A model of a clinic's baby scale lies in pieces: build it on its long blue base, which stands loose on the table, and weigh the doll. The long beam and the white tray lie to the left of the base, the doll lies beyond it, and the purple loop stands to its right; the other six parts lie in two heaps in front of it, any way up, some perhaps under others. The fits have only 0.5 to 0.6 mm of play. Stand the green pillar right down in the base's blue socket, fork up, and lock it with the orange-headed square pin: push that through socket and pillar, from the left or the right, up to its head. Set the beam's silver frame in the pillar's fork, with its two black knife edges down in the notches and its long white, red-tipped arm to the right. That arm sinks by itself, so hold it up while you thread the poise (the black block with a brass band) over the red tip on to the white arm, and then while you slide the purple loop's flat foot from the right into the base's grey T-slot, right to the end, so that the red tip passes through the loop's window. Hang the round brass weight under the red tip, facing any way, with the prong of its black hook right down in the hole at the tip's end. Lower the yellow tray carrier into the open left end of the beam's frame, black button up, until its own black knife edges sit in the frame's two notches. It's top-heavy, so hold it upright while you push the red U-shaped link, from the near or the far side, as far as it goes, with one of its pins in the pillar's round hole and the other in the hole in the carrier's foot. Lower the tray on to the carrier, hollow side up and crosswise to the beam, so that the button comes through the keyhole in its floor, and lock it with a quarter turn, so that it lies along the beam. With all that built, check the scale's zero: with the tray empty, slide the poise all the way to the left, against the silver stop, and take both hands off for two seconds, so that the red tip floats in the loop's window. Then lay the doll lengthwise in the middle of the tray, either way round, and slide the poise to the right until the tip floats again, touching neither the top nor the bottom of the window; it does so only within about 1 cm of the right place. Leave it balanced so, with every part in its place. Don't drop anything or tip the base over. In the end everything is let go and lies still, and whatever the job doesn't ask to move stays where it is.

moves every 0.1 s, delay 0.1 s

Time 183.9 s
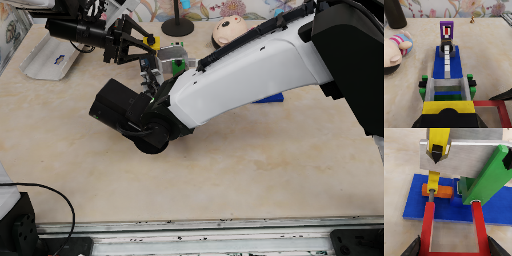C551 R483606357502548588598480509066 L478581377594533506507499400043

R499500505
R499500505
R499500505
R499500505
R499500505
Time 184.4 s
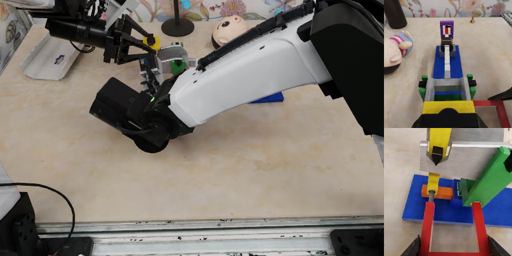C551 R483606357502548587597479510066 L478582377594533506507499400043

R499500505
R499500505
R499500505
R499500505
R499500505
R499500505
R499500505
R499500505
R499500505 L501499500500500500524
R499500505 L500499500500500500524
